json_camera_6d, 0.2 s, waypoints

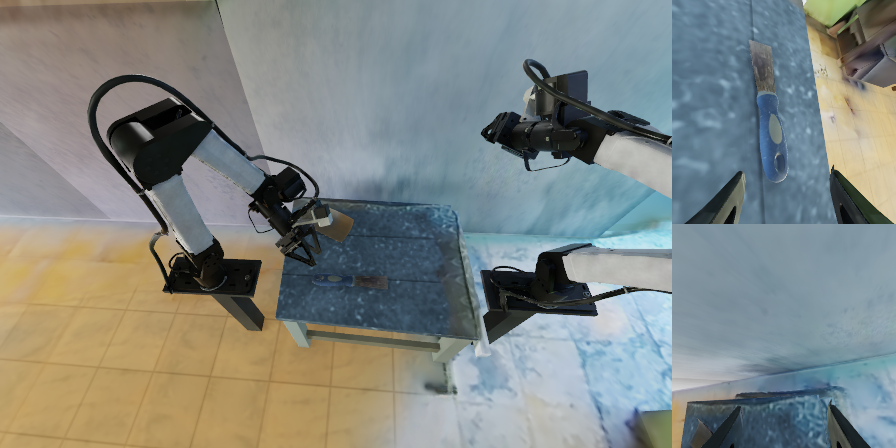R 375 -203 705, -10 -26 96, 92 35 19, 58. L -56 79 762, 64 75 15, -21 36 -91, 59. Camera 1077, -5 -57 -82
{"right": {"position": [0.375, -0.203, 0.705], "rotation": [0.382, -0.900, -0.208, 0.919, 0.347, 0.189], "gripper": 0.058}, "left": {"position": [-0.056, 0.079, 0.762], "rotation": [0.736, -0.555, -0.388, -0.208, 0.360, -0.909], "gripper": 0.059}}

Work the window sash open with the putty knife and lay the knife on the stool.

{"right": {"position": [0.375, -0.203, 0.705], "rotation": [0.382, -0.900, -0.208, 0.919, 0.347, 0.189], "gripper": 0.058}, "left": {"position": [-0.051, 0.074, 0.759], "rotation": [0.712, -0.569, -0.411, -0.229, 0.365, -0.902], "gripper": 0.059}}
